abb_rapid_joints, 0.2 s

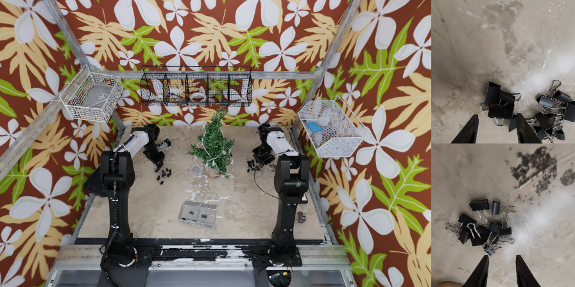R joints 1 123 103 -69 -1 57, 419 -292 68, 1 2 -100, -82 -57 -2, 30. L joints -4 132 110 -66 1 34, 454 269 34, 2 -1 -100, -64 -77 -1, 38. Camera -116 -51 891, 64 0 -77, 0 -100 0
T_ROB_R: MoveAbsJ [1.0,122.9,103.0,-68.8,-0.6,56.6], vmax, fine, tool0;
T_ROB_R: g_MoveTo 30.1;
T_ROB_L: MoveAbsJ [-3.5,132.4,110.4,-65.9,0.6,34.3], vmax, fine, tool0;
T_ROB_L: g_MoveTo 38.3;

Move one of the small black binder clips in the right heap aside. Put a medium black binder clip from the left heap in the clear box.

T_ROB_R: MoveAbsJ [0.6,124.1,102.5,-67.7,-0.2,55.3], vmax, fine, tool0;
T_ROB_R: g_MoveTo 30.9;
T_ROB_L: g_MoveTo 39.0;
